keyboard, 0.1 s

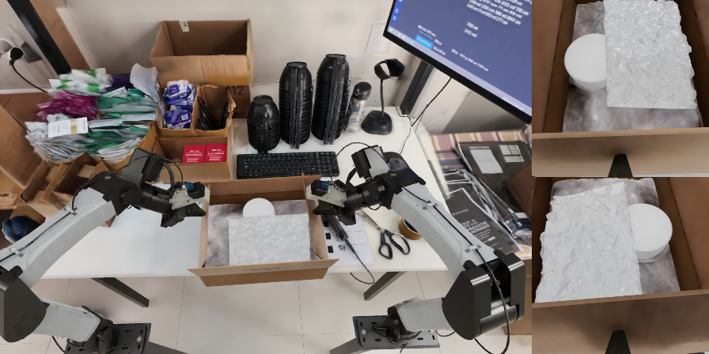R 127 714 366, -72 69 5, 3 -3 100, 0. L -179 707 358, 72 70 4, 4 2 -100, 0. Camera 911, -1 83 55, 100 1 0

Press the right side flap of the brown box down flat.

R> a9 f9 q1 L> d10 f9 w1
